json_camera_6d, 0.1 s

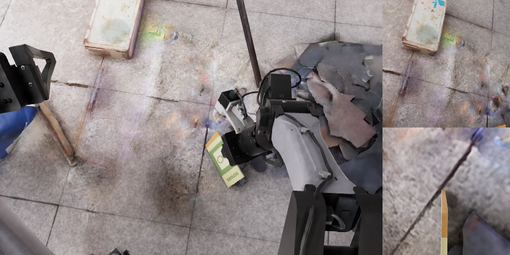R 78 52 784, -44 26 86, 82 -26 50, 3. L -229 -83 477, 19 -47 86, 95 -12 -28, 84. Camera 809, 0 -35 -94
{"right": {"position": [0.078, 0.052, 0.784], "rotation": [-0.355, -0.930, 0.098, 0.823, -0.261, 0.504], "gripper": 0.003}, "left": {"position": [-0.229, -0.083, 0.477], "rotation": [-0.235, -0.875, -0.424, 0.954, -0.123, -0.275], "gripper": 0.084}}

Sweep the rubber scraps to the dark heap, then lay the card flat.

{"right": {"position": [0.125, 0.055, 0.796], "rotation": [-0.476, -0.864, 0.162, 0.819, -0.369, 0.439], "gripper": 0.000}, "left": {"position": [-0.229, -0.083, 0.477], "rotation": [-0.235, -0.875, -0.423, 0.954, -0.124, -0.274], "gripper": 0.084}}
